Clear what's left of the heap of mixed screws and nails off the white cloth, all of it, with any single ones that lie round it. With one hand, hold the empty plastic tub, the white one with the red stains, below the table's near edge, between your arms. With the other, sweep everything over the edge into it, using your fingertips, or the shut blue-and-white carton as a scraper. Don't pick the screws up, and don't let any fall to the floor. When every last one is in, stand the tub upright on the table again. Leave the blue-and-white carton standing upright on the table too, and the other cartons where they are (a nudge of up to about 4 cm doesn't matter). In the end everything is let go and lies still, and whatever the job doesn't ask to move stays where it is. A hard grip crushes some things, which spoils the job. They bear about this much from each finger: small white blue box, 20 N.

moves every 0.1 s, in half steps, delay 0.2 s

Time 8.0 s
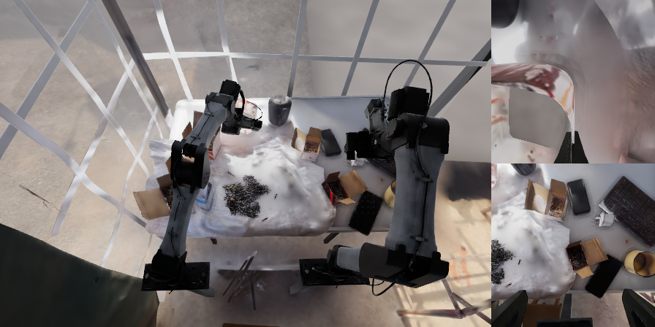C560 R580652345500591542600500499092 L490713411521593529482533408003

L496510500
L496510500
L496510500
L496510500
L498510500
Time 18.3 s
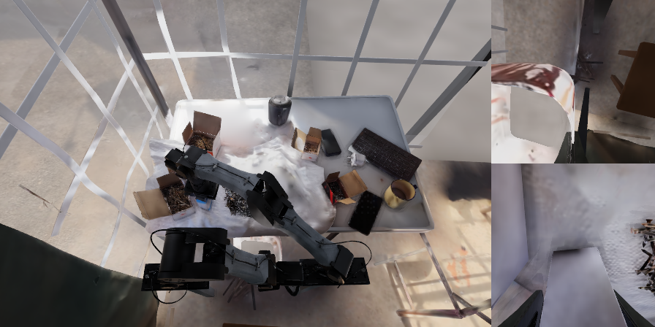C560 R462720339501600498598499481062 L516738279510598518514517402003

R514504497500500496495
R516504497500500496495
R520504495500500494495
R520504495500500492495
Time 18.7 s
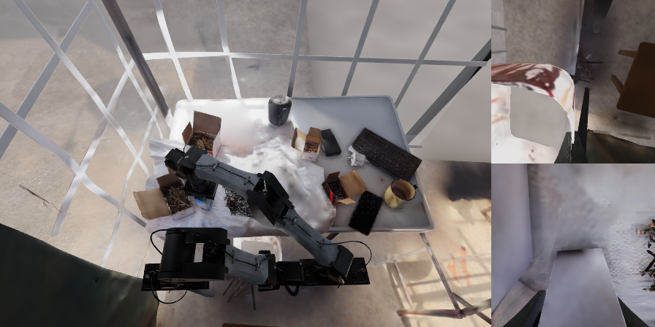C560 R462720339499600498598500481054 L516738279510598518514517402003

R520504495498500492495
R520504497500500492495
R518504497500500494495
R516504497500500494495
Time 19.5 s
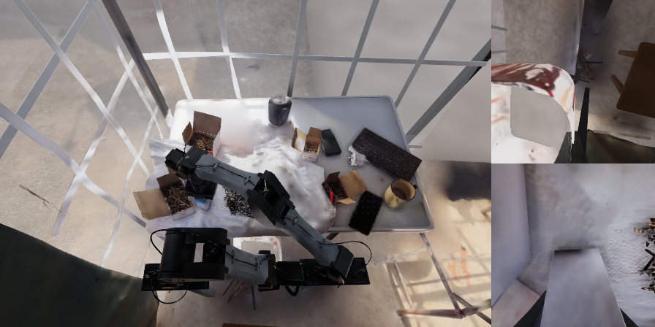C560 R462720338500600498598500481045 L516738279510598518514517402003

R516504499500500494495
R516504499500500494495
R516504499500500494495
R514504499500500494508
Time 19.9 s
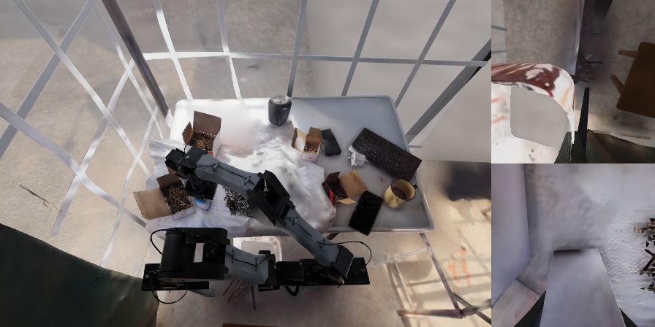C560 R462720338500600498598500481044 L516738279510598518514517402003

R514504499
R514504499
R514504499
R514504499
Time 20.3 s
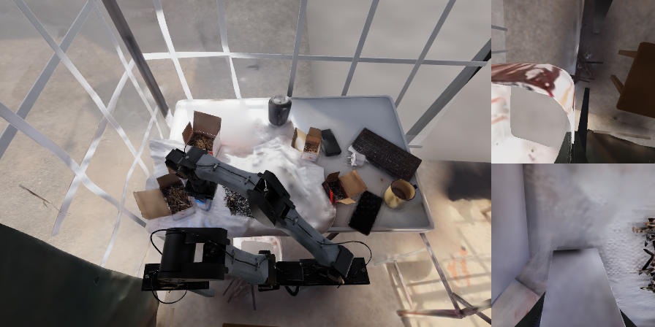C560 R462719338500600498598500481044 L516738279510598518514517402003

R514504499
R514504499
R514504499
R514504499
R514504499
R514492499
R516480499
R524458503500496496500
R530436508502490498500
R543428519506476502500
R556420527508464508500
R580422533508454508500
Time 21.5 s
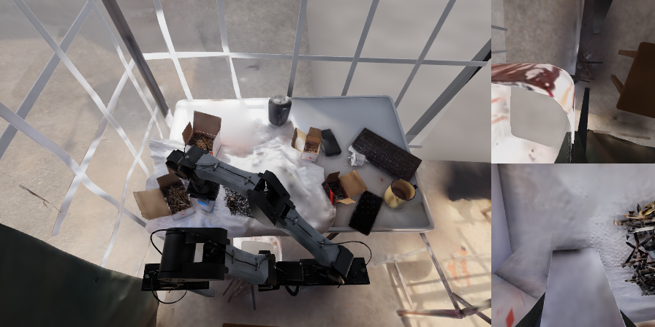C560 R467718336506600495599493485044 L516738279510598518514517402003

R590430541508450508500
R596450538506446506500
R596464532506442504500
R597470528504440502500
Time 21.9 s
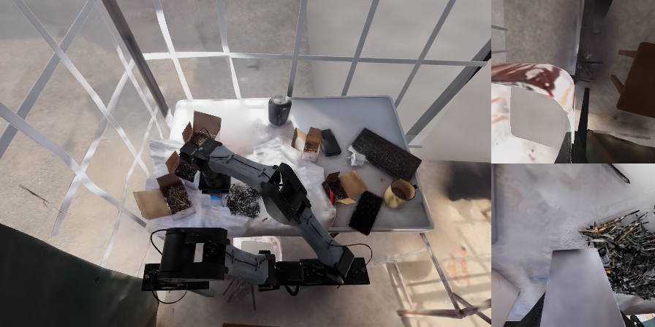C560 R479712340504600496600497505043 L516738279510598518514517402003

R597468528506440502500
R594466530506440504500
R596466530506440504500
R594468530506440504500
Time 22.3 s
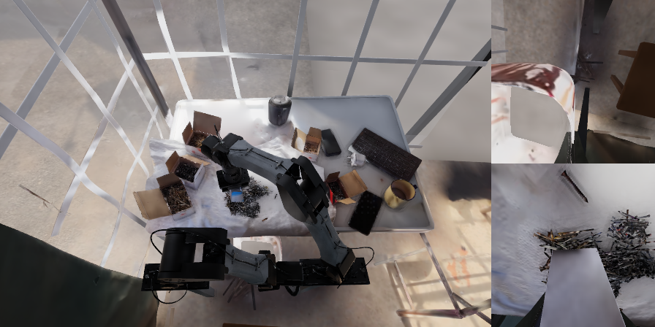C560 R494712343504600495595497530043 L516738279510598518514517402003

R595470528508440504500
R595472526508440504500
R597472526506438504500
R597476526506438502500
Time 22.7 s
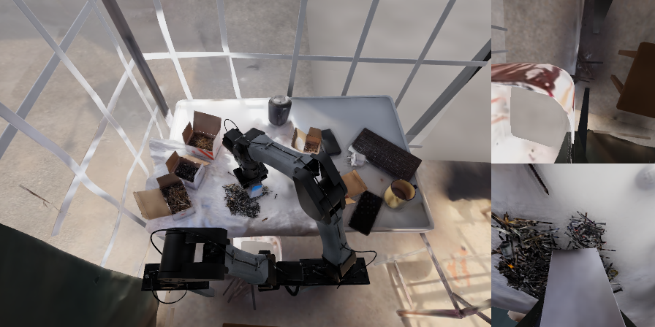C560 R510711348503600495583500556043 L516738279510598518514517402003

R593478526506438502500
R565478516506454502500
R557482513506456502500
R553486513508460504500
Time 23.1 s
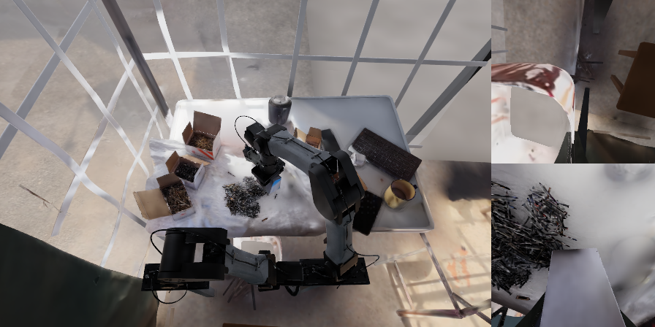C560 R522712351503600495569501573043 L516738279510598518514517402003

R557488511506462502500
R548484509506470502500
R538484508506474502500
R534484506506478502500
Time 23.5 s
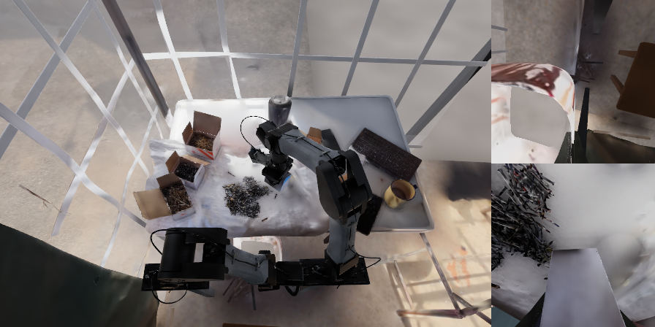C560 R529713353503600495556502583043 L517738279510598518514517402003

R534484506506480502500
R532482506506482502500
R528482506506484502500
R528482506506486502500
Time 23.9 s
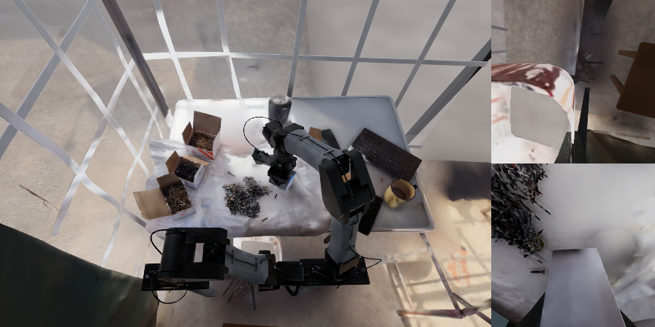C560 R532714354503600495549503587043 L517738279510598518514517402003

R528484504506486502500
R526482504506488502500
R520480501506492502500
R514478501506494502500
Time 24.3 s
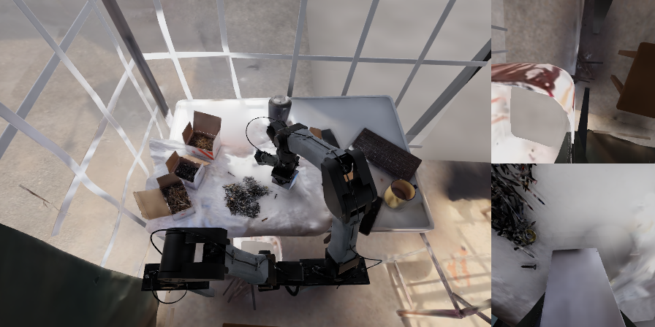C560 R535715355503600495544503590043 L517738279510598518514517402003

R512478501506496502500
R512476501506498502500
R512476501506498502500
R510480501
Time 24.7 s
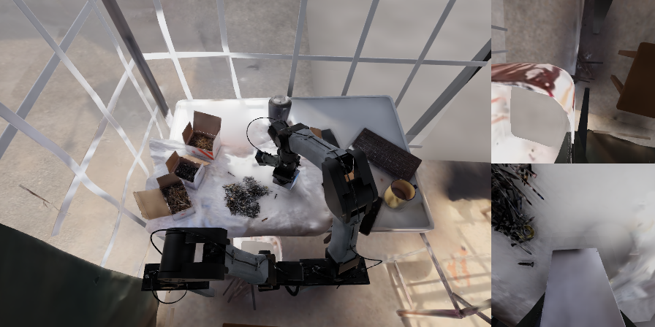C560 R535715355502600496542503591043 L517738279510598518514517402003

R506490498
R504500496
R502504496
hold
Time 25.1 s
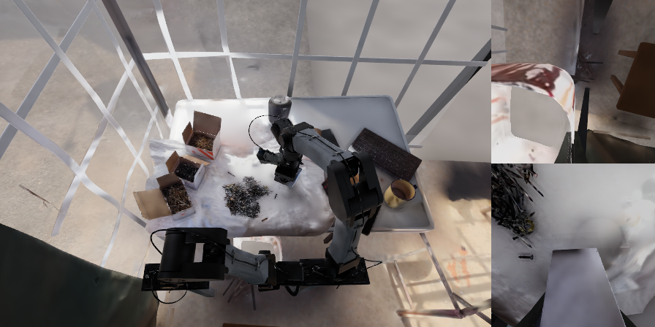C560 R536712355501600498541501591043 L517738279510598518514517402003

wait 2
R498510498502498498500
R494520498504494496500
R490530495508490496500
R486534493510488497500
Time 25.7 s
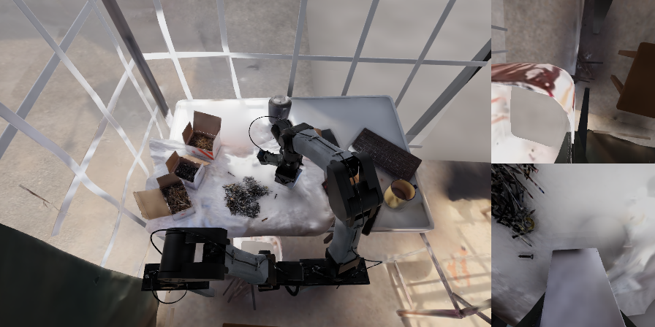C560 R537714355502600498541501591043 L517738279510598518514517402003

R483528483506488496500
R481518477504492498500
R476508467504494500500
R471506454
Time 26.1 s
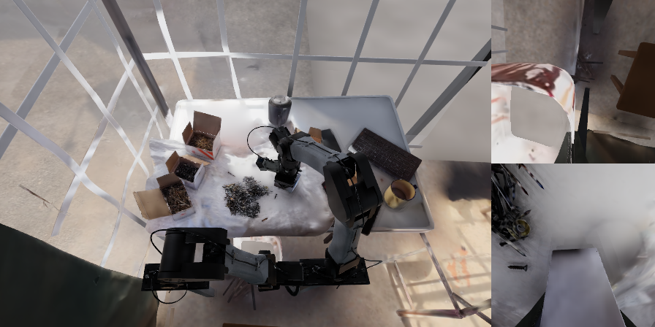C560 R536719353504600502537497593043 L517738279510598518514517402003

R464506434
R460508424
R459508415
R467506440498506502500
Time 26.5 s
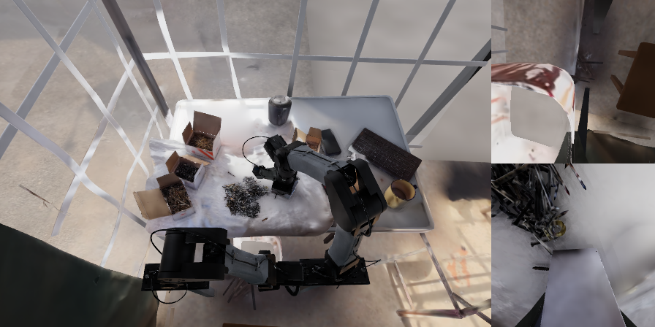C560 R532719344504600504533495594044 L517738279510598518514517402003

R468506438498508502500
R466506432498508502500
R459506413498506502500
R468506436498506502500
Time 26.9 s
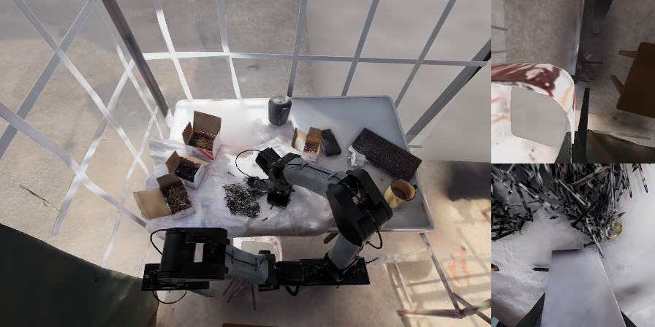C560 R528720333505600505532494594044 L517738279510598518514517402003

R468506438498508502500
R466506432498508502500
R459506415498508504500
R470506436496508504500
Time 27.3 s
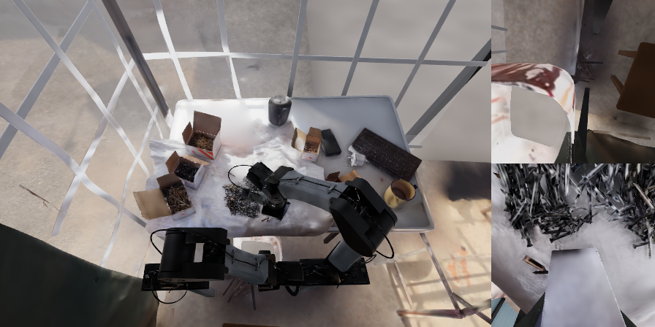C560 R523719323506600506532493595044 L517738279510598518514517402003

R470504434496510504500
R466500428496510502500
R468500430496508502500
R475486442496510502500
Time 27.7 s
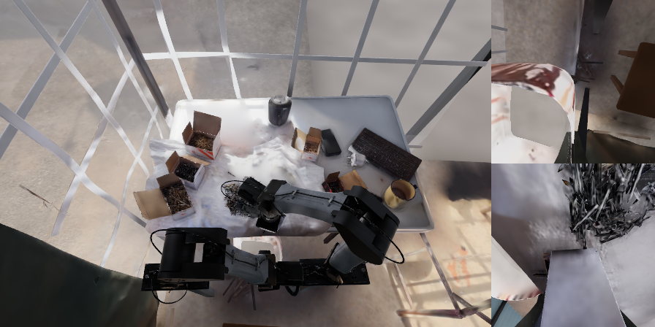C560 R519719313505600507531492595044 L517738279510598518514517402003

R483472453496510502500
R483456477498506504500
R476442503500504508500
R472450540501500510500
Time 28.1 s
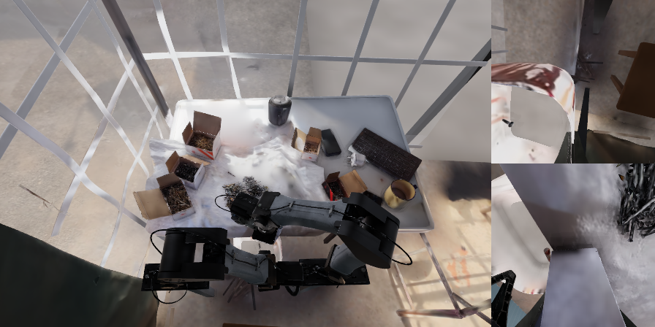C560 R518717305508600505533493594044 L517738279510598518514517402003

R474466565501496510500
R485482581500492508500
R489494584498488502500
R489502584496484500500
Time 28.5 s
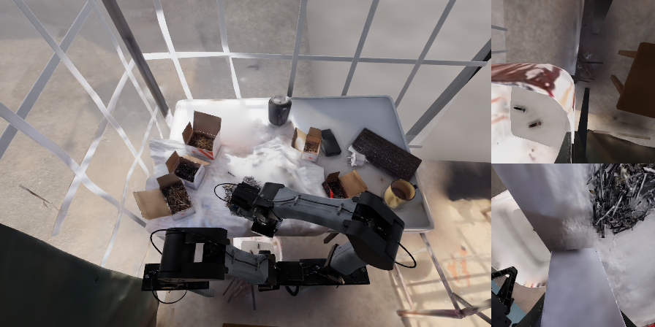C560 R517710313504600507535492593044 L517738279510598518514517402003

R489504584496482500500
R489502587496482502500
R489502587496482502500
R489504587496482502500
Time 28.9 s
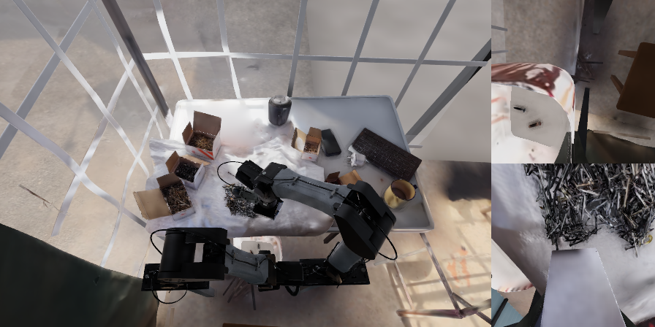C560 R518711328505600506532493595044 L517738279510598518514517402003

R489506585496482502500
R489506585496482502500
R489506585496482502500
R489506587496484502500 L498500500
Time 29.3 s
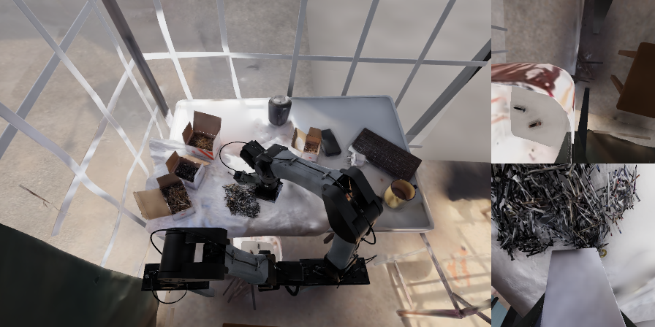C560 R519710342504600506527493596044 L517738279510598518514517402003

R489508587496484502500 L494500498
R489510582496486504500 L488500497
R486512559496486504500 L486500495
R487512549496488504500 L480502495
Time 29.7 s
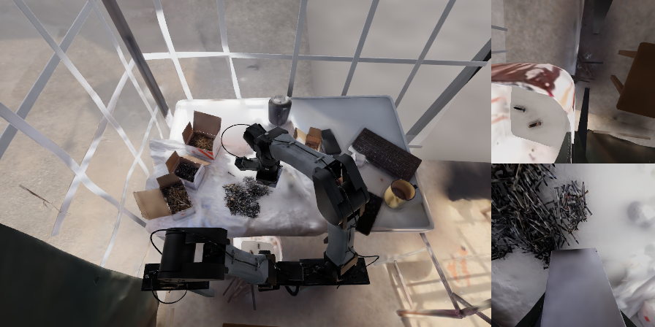C560 R520710356505600507522493597044 L517738279510598518514517402003

R486512541494490504500 L474506494
R486512541496492504500 L470508494
R488514537496494504500 L470508494
R486514529496494504500 L472508494
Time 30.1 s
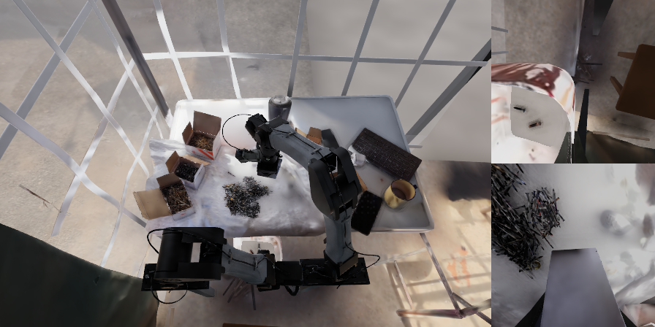C560 R520710364504600506518493598044 L516737279511598518515516402003

R487514523496496504500 L476508495
R487514519494496502500 L478510495
R487514521494496502500 L476510495
R486516525496496504500 L474510494
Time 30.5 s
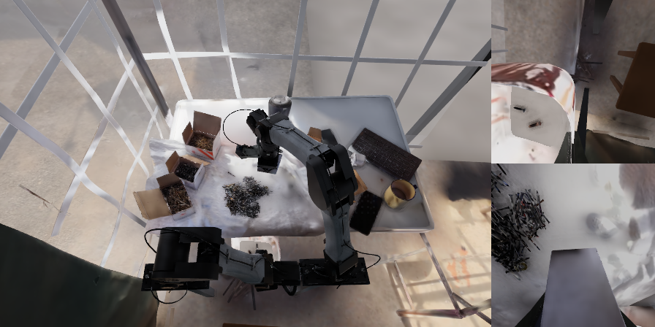C560 R520710367504600506516493599044 L515737279511598518515516402003

R488516525 L476508493
R489514517 L478508493
R487516511 L480508493
R486516505 L480508495
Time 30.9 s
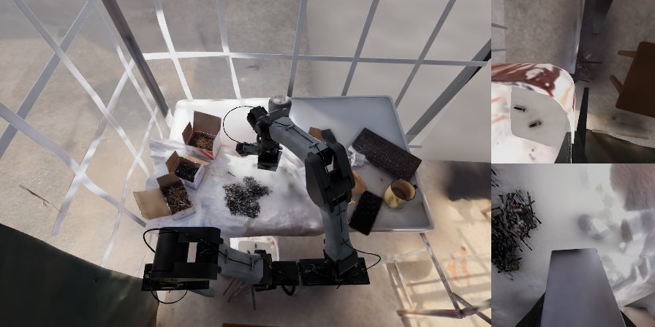C560 R520710370504600506515493599044 L514737279511598518516516403003

R486516505 L482510495
R486516505 L482510495
R486516505 L484508495
R488514503 L490504497
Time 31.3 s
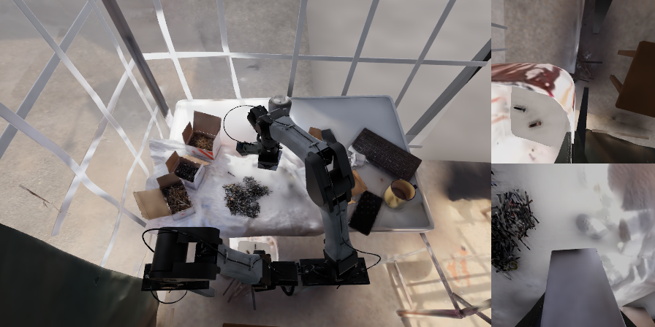C560 R520710370504600506514494599044 L512738278510598518515516402003

R492508502
R494502502
R496498502
hold
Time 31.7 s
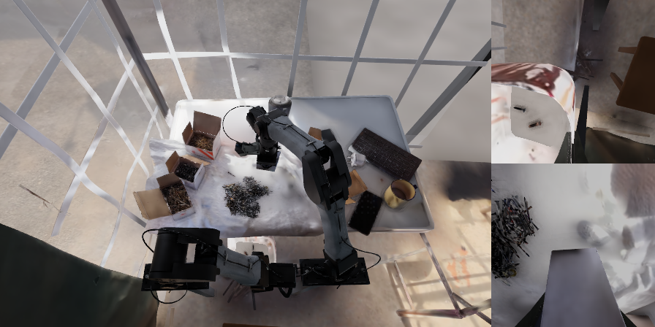C560 R519712370503600504514496599044 L512738278510598518515516402003

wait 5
R504502492500506498500
R509504483500512498500 L498500500
R514520473500516498500 L494500500
R518534467500518498500 L490500499
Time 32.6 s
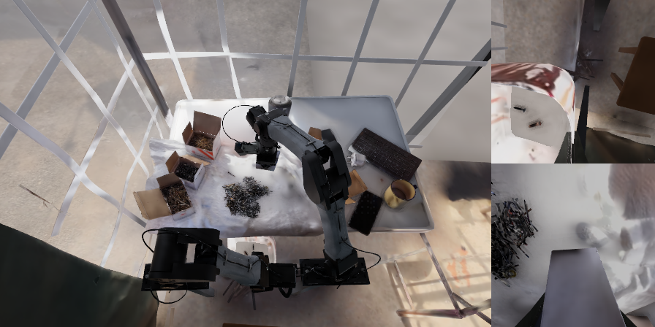C560 R519712370502600504515496599044 L511738278510598518515517403003

R514526471502516500500 L492500500
R507510476504510500500 L494500500
R502498470506508502500
R499504456
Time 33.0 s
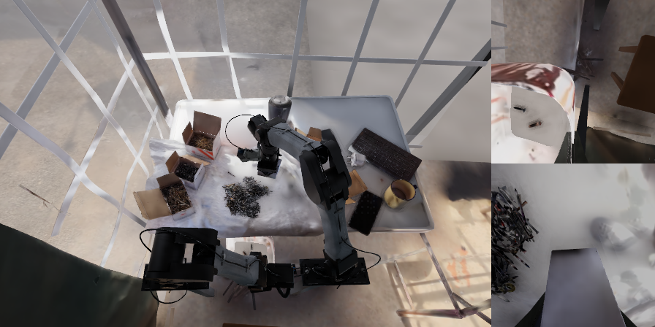C560 R521720367504600502521497598044 L510738278510598518515517402003

R494504428
R490508403
R489510389494502498500
R493508413494504500500
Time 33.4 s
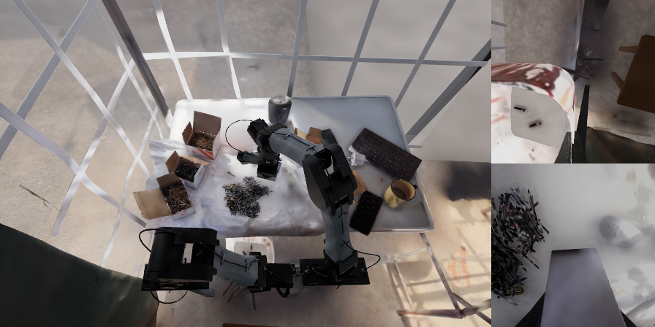C560 R519720359503600506521493597044 L510738278510598518515517402003

R495506416496506500500
R494506405496506502500
R489506385494504502500
R489506407492504502500
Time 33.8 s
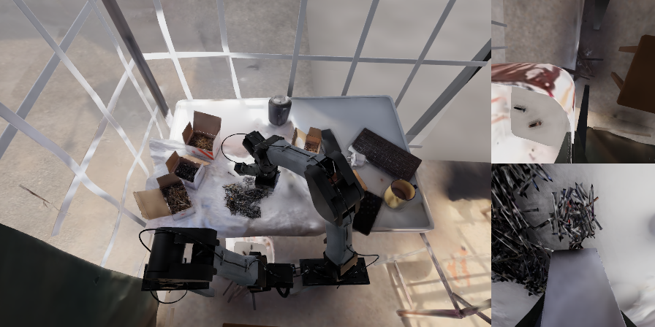C560 R518720350504600507522492597044 L510738278510598518515517403003

R491506411494506504500
R491504407494506504500
R489506387492504504500
R489506407492504504500
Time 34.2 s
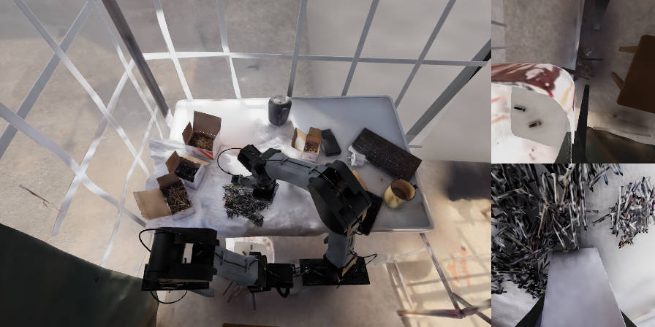C560 R516720339505600508522492597044 L510738278510598518515517403003

R491504411494506504500
R493504407496506504500
R492504391496506504500
R495502416496506504500
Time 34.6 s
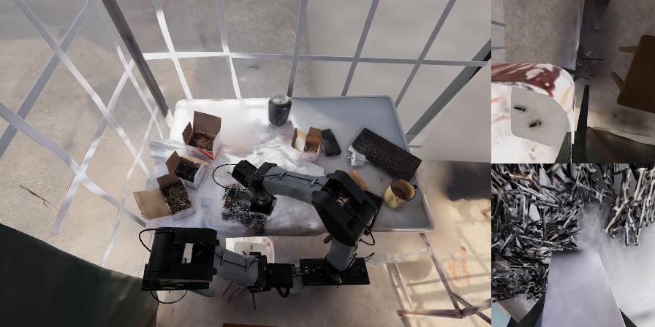C560 R514720326505600507521492598044 L510738278510598518515517403003

R497500420496508504500
R499498418498510504500
R501496420498508502500
R502482436498508502500
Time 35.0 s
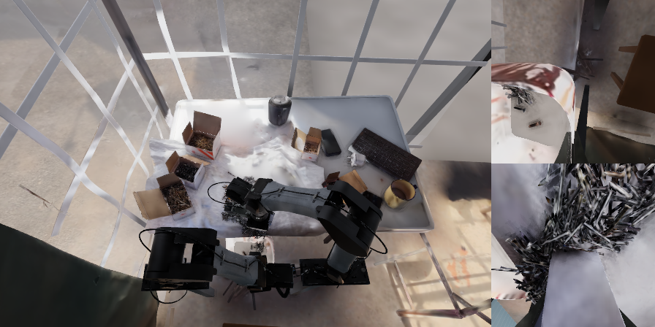C560 R511720313505600506520493598044 L510738278510598518515517402003

R505466452498510502500
R505448478502508504500
R496436504504506508500
R487446543505504512500
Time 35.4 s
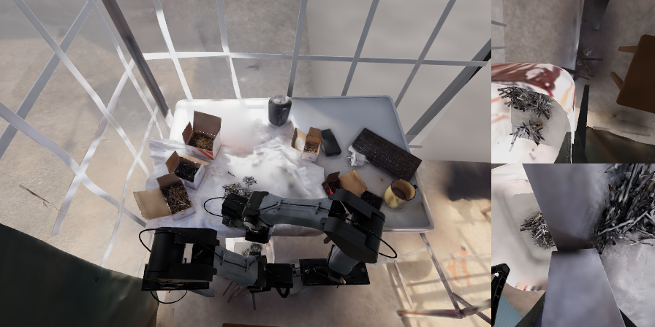C560 R512718304508600503521495598044 L510738278510598518515516402003

R486462569505502512500
R495478586506500508500
R499488588504494502500
R501498584502492500500
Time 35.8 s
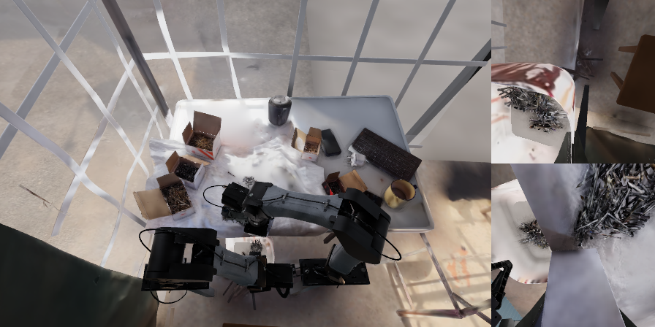C560 R510711313503600505525495597044 L510738278510598518515516402003

R501498586502490500500
R501496586502490500500
R501496586502490500500
R501498586500490500500
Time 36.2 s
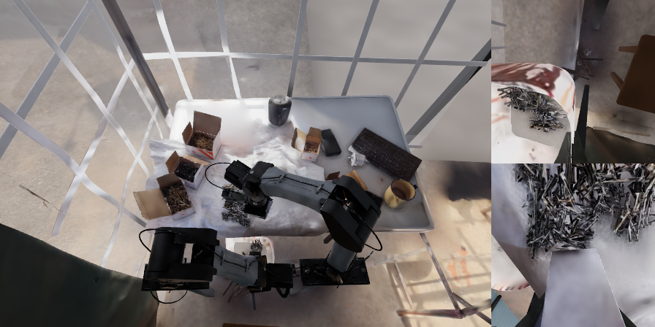C560 R509711328503600505524495597044 L510738278510598518515516402003

R501498586500492500500
R501498586500492500500
R501496586502492500500 L500500500
R499496586502492500500
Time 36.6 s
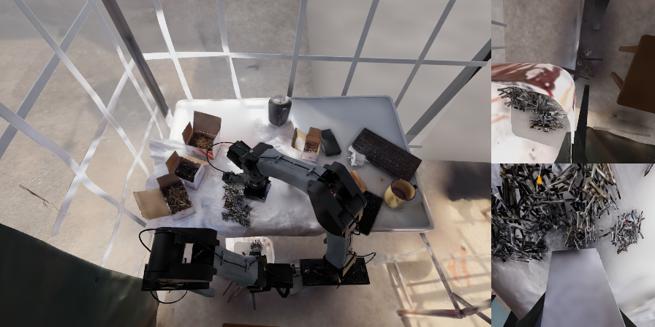C560 R509712345503600504522495598044 L510738278510598518515517402003

R499498586502492500500 L498500500
R501498584500492500500 L490500499
R504500576500494500500 L484500499
R503498558 L482500499
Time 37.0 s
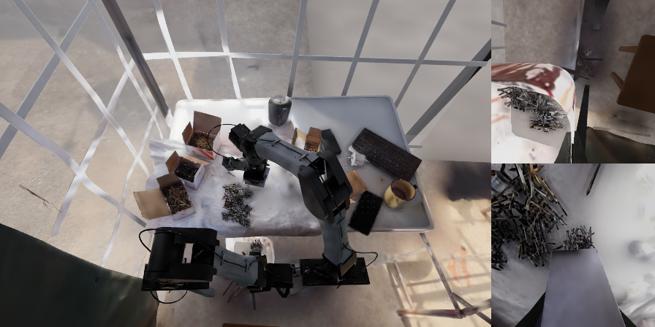C560 R509712357504600504520495598044 L510738278510598518515517403003

R501498546 L482498499
R500498540 L482498499
R500498538502496502500 L482498499
R504500534 L484500499
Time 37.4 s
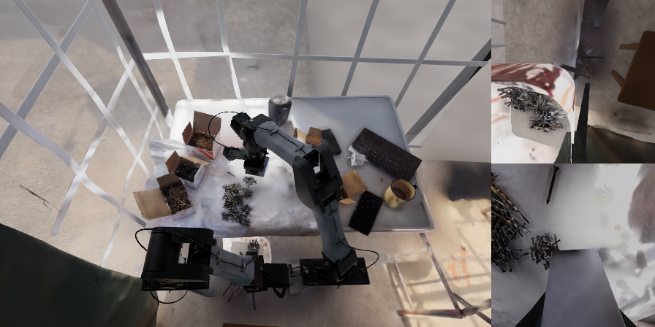C560 R508712367503600504518495598044 L506738278509598518515517402003

R504500526 L486500497
R503500520 L490500497
R503500516 L490500497
R503500516 L490500499
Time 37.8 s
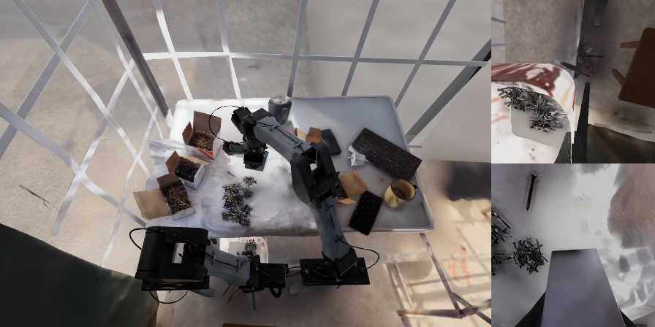C560 R508712371503600505517495598044 L504738278510598518514517402003

R505500518 L490500499
R505500520 L490500497
R505500514 L492500498
R504500508 L496500498
